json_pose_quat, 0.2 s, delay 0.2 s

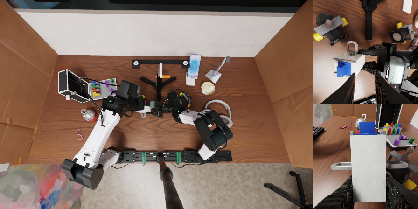R 275 77 106, 2 95 -30, 99 2 12, 36. L 271 104 211, 29 -39 -87, 0 -91 41, 25. Camera 26 39 902, 33 -2 -94, 0 -100 2
{"right": {"position": [0.275, 0.077, 0.106], "rotation": [0.386, -0.540, -0.600, -0.448], "gripper": 0.036}, "left": {"position": [0.271, 0.104, 0.211], "rotation": [0.209, 0.967, 0.032, 0.144], "gripper": 0.025}}

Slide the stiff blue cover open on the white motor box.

{"right": {"position": [0.286, 0.047, 0.126], "rotation": [0.483, -0.509, -0.533, -0.473], "gripper": 0.000}, "left": {"position": [0.274, 0.103, 0.223], "rotation": [0.213, 0.963, 0.047, 0.158], "gripper": 0.024}}
